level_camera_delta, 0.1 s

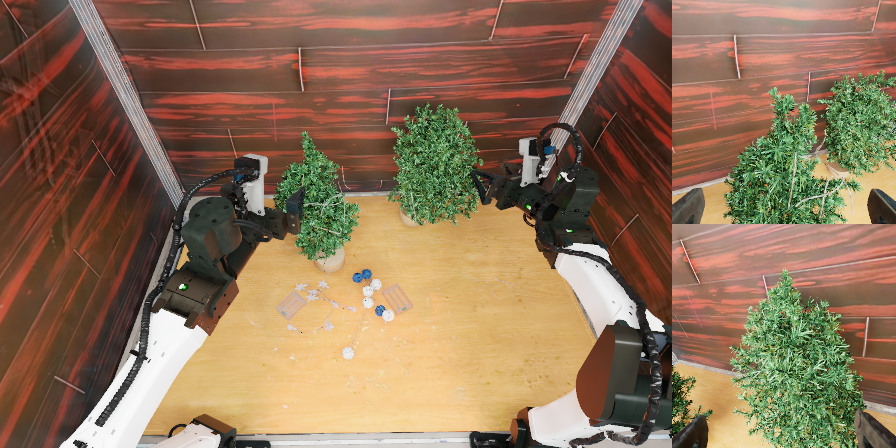R 325 536 605, -45 9 89, 89 18 43, 90. L -118 449 476, 33 4 94, 94 0 -33, 91. Camera 879, -2 76 65, 100 3 0

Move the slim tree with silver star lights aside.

R505465499510496492501 L502494498501502500500
